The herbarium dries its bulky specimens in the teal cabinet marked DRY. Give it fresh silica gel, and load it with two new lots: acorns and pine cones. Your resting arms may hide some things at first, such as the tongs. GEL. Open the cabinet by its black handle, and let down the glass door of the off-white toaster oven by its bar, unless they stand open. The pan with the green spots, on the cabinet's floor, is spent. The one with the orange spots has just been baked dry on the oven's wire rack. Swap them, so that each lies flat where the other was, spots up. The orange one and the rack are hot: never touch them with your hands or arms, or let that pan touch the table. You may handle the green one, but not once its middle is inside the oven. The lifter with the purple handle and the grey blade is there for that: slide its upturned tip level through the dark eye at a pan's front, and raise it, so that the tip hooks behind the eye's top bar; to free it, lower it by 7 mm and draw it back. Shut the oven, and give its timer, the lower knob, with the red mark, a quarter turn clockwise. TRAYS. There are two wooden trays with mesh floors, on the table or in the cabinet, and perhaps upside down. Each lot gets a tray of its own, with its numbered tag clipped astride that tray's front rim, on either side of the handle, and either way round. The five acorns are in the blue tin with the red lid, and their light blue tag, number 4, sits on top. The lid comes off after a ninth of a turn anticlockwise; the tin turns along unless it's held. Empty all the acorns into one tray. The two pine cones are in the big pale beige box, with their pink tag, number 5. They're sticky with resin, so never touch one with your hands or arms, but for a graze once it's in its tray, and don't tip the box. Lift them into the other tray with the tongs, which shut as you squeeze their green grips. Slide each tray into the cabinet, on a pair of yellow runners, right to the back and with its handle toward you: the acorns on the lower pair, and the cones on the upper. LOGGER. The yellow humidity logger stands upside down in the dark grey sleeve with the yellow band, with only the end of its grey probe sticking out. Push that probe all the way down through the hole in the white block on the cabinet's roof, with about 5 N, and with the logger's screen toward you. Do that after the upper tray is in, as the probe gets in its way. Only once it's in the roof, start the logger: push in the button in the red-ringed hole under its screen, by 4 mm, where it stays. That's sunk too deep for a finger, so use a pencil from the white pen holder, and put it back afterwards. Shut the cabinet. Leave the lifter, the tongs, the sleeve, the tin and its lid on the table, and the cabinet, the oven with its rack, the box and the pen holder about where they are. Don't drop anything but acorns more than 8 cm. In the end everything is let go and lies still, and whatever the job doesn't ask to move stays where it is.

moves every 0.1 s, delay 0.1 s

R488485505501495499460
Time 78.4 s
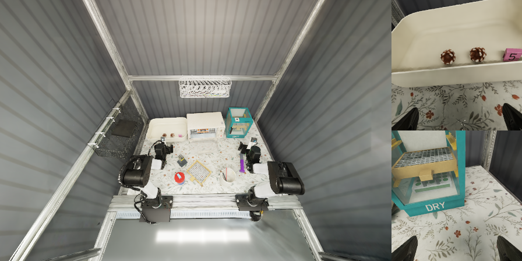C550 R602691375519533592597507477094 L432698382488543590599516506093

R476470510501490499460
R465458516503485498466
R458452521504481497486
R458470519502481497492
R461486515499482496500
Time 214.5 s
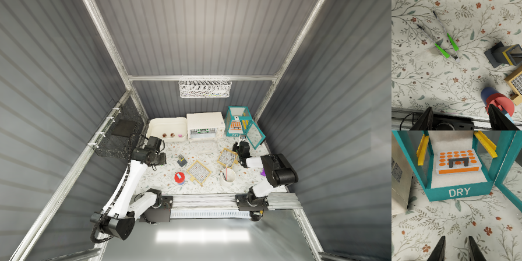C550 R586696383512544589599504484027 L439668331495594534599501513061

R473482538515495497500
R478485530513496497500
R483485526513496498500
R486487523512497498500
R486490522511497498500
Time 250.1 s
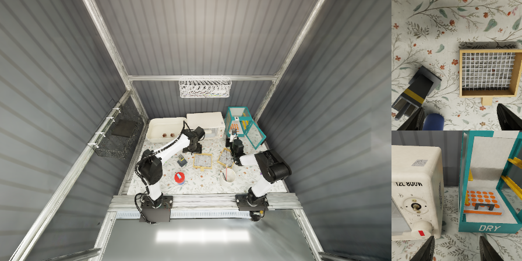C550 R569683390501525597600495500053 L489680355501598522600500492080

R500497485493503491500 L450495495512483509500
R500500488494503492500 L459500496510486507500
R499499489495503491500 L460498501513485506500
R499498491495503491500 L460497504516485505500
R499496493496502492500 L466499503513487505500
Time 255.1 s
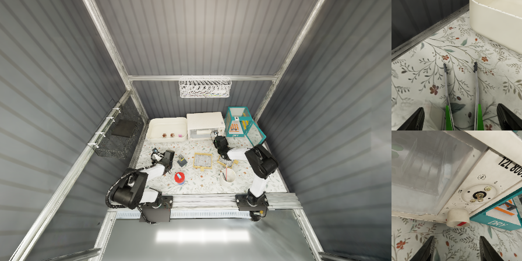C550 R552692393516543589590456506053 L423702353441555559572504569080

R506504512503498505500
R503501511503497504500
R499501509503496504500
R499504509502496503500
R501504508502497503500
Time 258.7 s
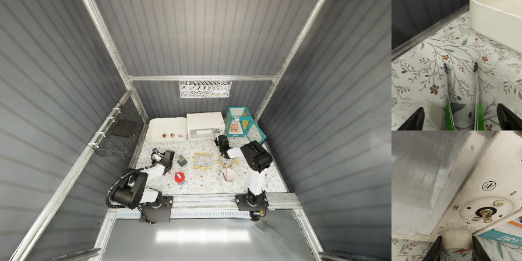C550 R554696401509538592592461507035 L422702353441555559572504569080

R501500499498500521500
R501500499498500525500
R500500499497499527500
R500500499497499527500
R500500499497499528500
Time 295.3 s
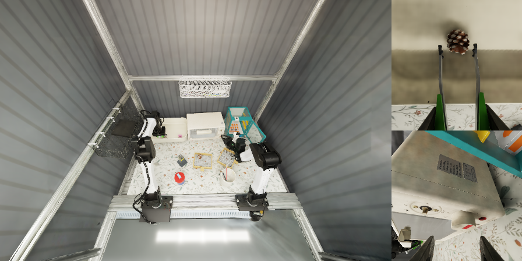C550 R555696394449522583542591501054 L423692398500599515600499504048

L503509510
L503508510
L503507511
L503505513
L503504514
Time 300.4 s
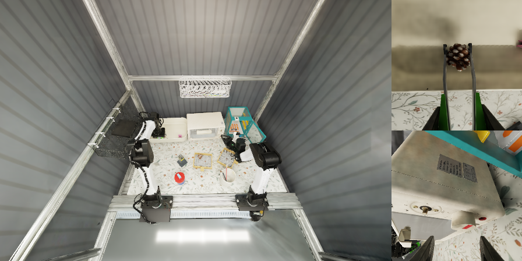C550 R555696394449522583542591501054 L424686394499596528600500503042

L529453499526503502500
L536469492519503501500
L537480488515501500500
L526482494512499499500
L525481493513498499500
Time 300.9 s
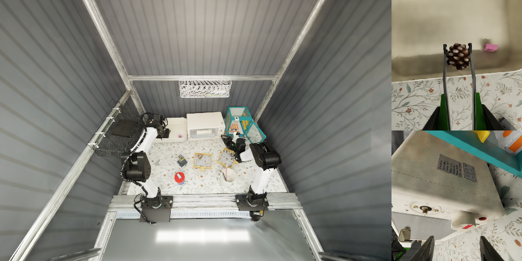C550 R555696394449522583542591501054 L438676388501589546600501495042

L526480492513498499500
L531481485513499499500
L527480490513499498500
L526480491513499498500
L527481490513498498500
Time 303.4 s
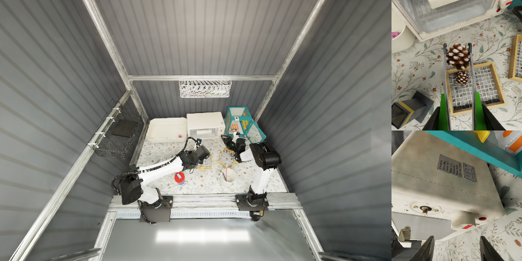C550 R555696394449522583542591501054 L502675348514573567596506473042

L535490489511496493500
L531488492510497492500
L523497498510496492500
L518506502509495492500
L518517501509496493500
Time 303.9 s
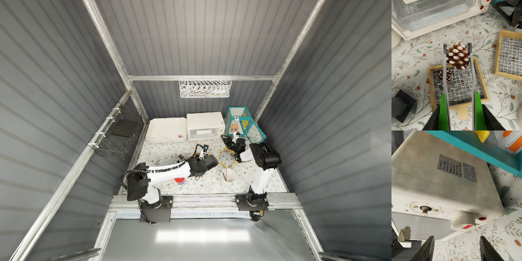C550 R555696394449522583542591501054 L512678342516569570595507471042

L513518499507497494500
L509516501506497494500
L506509506506496492500
L505508507506495492500
L503509506506496494500
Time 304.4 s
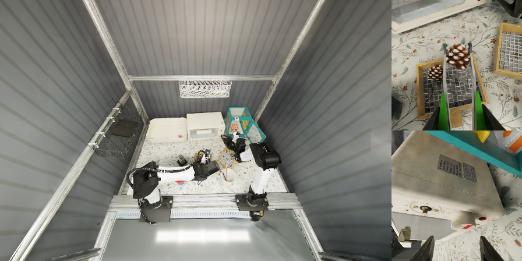C550 R555696394449522583542591501054 L515689340517568572595507471042

L503506506506496494500
L503502505506497494500
L503500505505497494500
L503500505505497495500
L503501504505497496500
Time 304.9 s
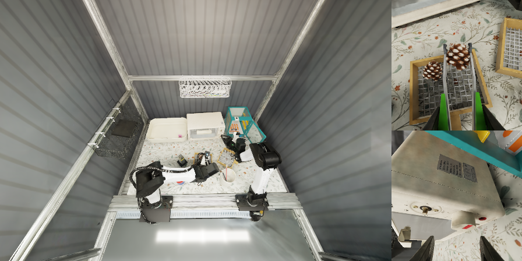C550 R555696394449522583542591501054 L515694340517567573596506472042

L502502504504497496500
L501500504504497496500
L500496504504497496500
L500494504504497496500
L500494504504497496500
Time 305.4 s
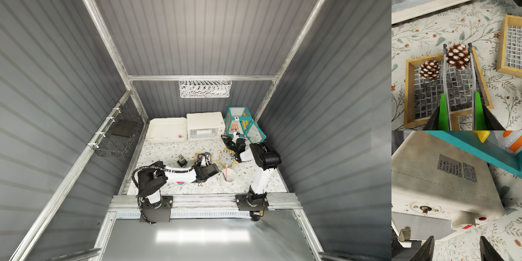C550 R555696394449522583542591501054 L516697341517566573596506472042

L500494504504497496500
L500494504504497497500
L500494503504497497500
L500494502503498498500
L500496501
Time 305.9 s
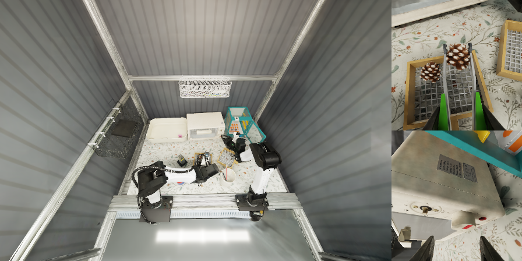C550 R555696394449522583542591501054 L516696341517564575596505474042

L500498500
hold
hold
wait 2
L500509500
L500518499500499500500
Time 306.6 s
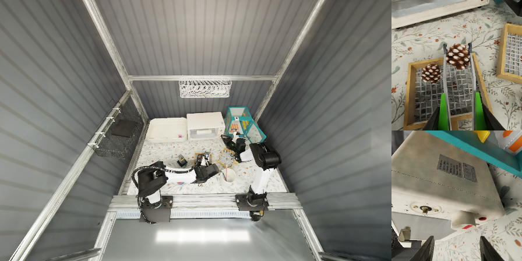C550 R555696394449522583542591501054 L516695341517563576597504475042

L500519499
L501521500
L502518501
L502516502
L502515501
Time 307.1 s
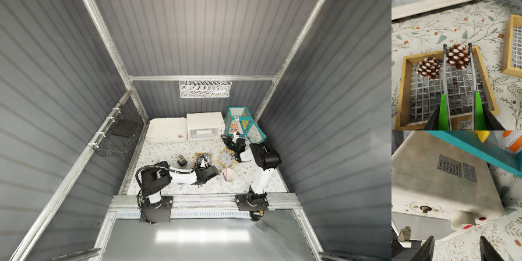C550 R555696394449522583542591501054 L515701341517563576597504475042

L501513501
L501513501
L501513501
L501514501
L501512501
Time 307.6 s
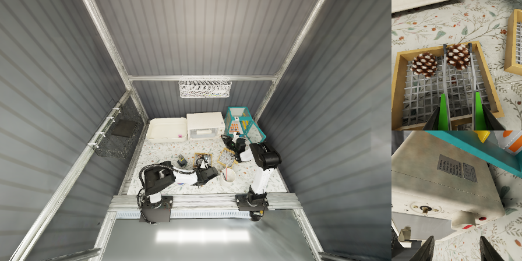C550 R555696394449522583542591501054 L516705341517562576597504475042

L500509501
L500506501
L500505500
L499506500
L499506500
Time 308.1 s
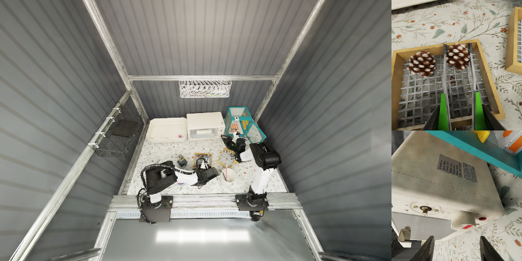C550 R555696394449522583542591501054 L516707341517562576597503475042

L499505500
L499503500
hold
hold
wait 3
L499501500499500500514
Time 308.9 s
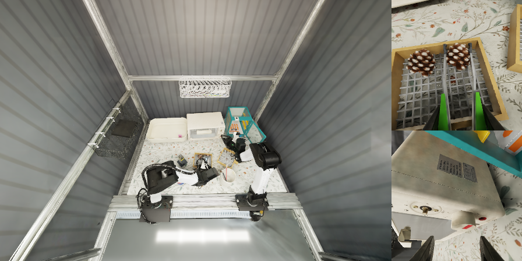C550 R555696394449522583542591501054 L516708341517562576597504476042

L499501500499500500506
hold
hold
hold
hold
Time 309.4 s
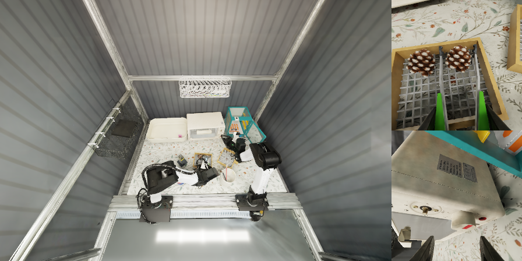C550 R555696394449522583542591501054 L516708341517562576597504476049

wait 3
L500488499
L500474499
L500460499
L503448500
L506455502502500497500
L504470502
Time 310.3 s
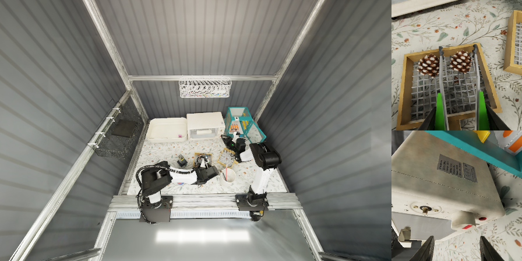C550 R555696394449522583542591501054 L516698341516564575597504475049

L501485501
L501489502
L504487503501500497500
L505486503502500496500
L506486503502500496500
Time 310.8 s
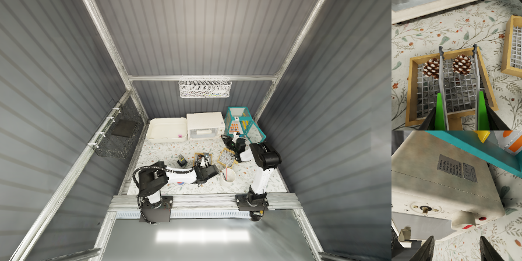C550 R555696394449522583542591501054 L514698340515565575597507475049

L506487502502500496500
L504491503
L502496501
hold
hold
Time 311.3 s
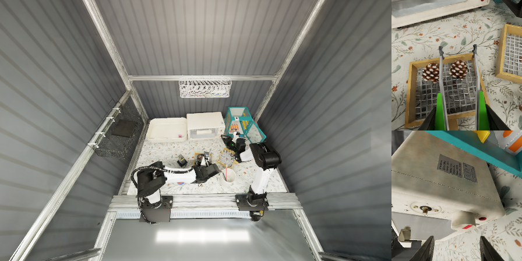C550 R555696394449522583542591501054 L516694341517563576597504475049

hold
L491479505
L482458508502499500500
L467447511503500500500
L455449514503500501500
L448473513502500504500
L449498509500502508500
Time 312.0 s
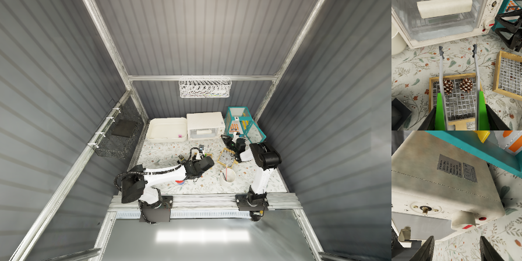C550 R555696394449522583542591501054 L507674346520556580598497478049

L452515506498503510500
L456517507498504508500
L459512509499504505500
L461508510500505502500
L477507506500506502500
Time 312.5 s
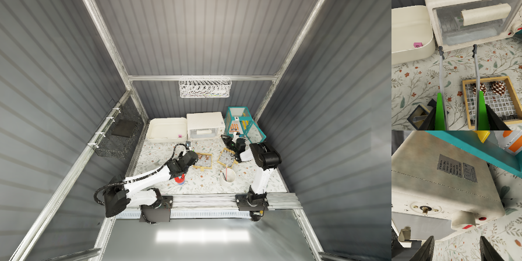C550 R555696394449522583542591501054 L484673351514556582598503482049

L479508506500506502500
L477508508501506501500
L466510511501505501500
L477507507501505501500
L482505507501507500500
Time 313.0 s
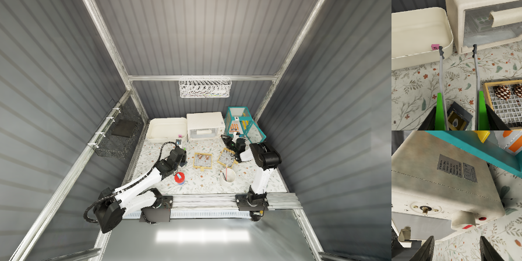C550 R555696394449522583542591501054 L468674355512554583599504484049

L479506508501507500500
L469508510501506500500
L480506507501506500500
L485508507502509500500
L482512509502509500500
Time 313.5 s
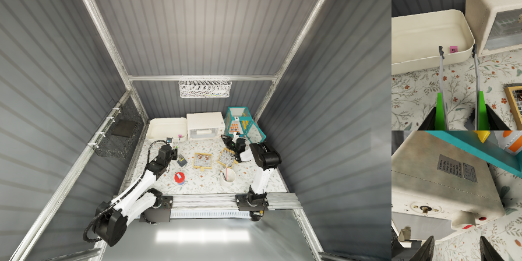C550 R555696394449522583542591501054 L457674358511553584599505484049

L471516511503507500500
L475523510503507499500
L484528509504510499500
L490534509504510499500
L494537509505510499500
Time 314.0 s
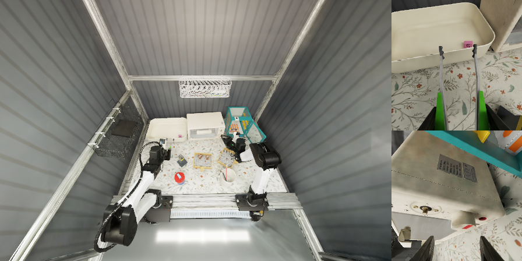C550 R555696394449522583542591501054 L442685361510554583599505485049

L499536509507509498500
L500534509509508498500
L503517509509507499500
L503512509510506499500
L504509510511505499500
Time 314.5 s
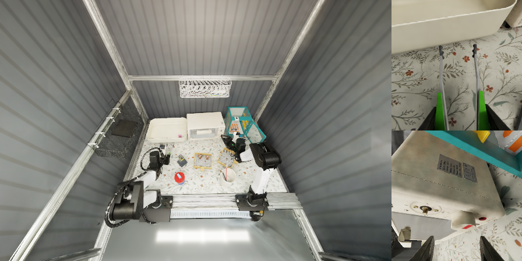C550 R555696394449522583542591501054 L439700362514555583598504481049

L503518506508505499500
L504519502506504499500
L504509504508504499500
L504504505509504499500
L504503503508504499500
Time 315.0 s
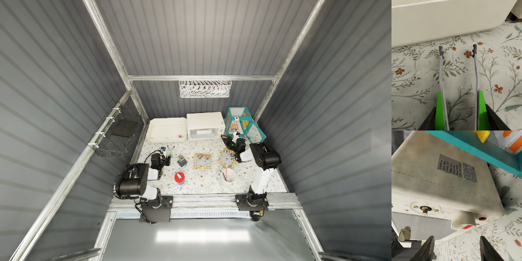C550 R555696394449522583542591501054 L439710363514554583598504481049

L504503501506504499500
L505503499505504499500
L505504498504503499500
L505507497503503499500
L505508496502503499500
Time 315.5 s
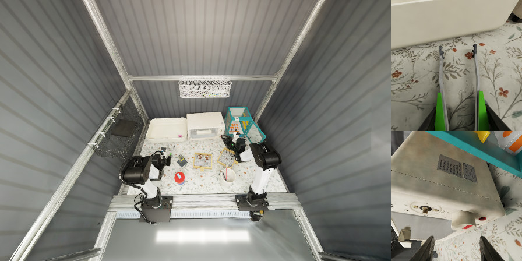C550 R555696394449522583542591501054 L439712364515550585598505480049

L505504496502503499500
L505501496502503499500
L505501495501503499500
L505503494501503499500
L505504494500503499500
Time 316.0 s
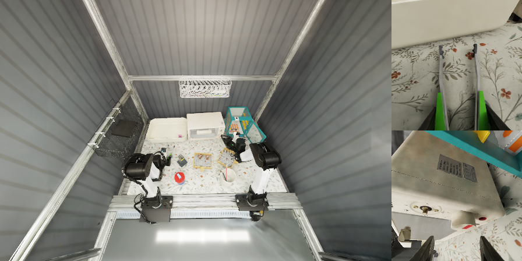C550 R555696394449522583542591501054 L439712365515548586598505481049

L505504493500503499500
L504503495500503499500
L504501497
L502501498
hold
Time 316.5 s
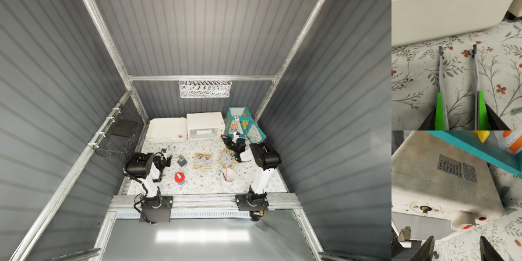C550 R555696394449522583542591501054 L440713363517548586597504478049

hold
hold
hold
hold
L499501500499500500522
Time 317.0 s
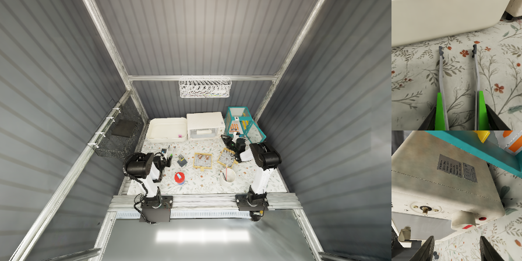C550 R555696394449522583542591501054 L440713363518548586597504477049

L499501500499500500522
L500501500499500500512
hold
hold
hold
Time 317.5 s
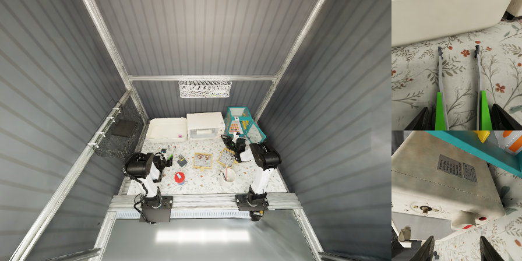C550 R555696394449522583542591501054 L440713363517548586597504478070

L501484500
L502466501
L502449504500504502460
L503450505496508503460
L507468505489514506478
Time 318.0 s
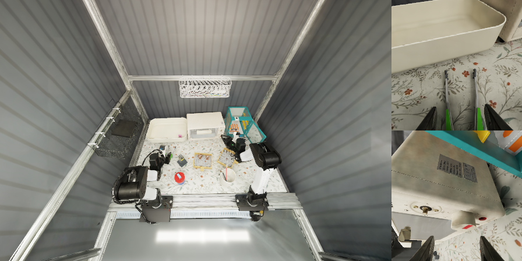C550 R555696394449522583542591501054 L440697366518540590597508477041

L509484505484519508500
L513499509484523510500
L516502514486525510500
L521506519489527510500
L522505522492527510500
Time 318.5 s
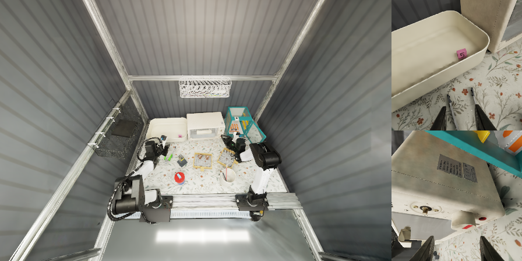C550 R555696394449522583542591501054 L443685376534552578586516452030

L522503525494527510500
L522502527496527510500
L522502528496527510500
L524504526496528510500
L524505525495528509500
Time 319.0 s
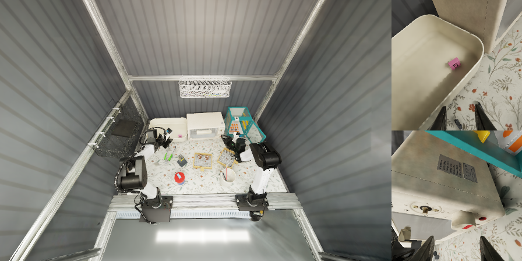C550 R555696394449522583542591501054 L448685389546560565568523431030

L523505524495528509500
L523507522494528509500
L523508520494528509500
L523511517493528509500
L521514513492527509500
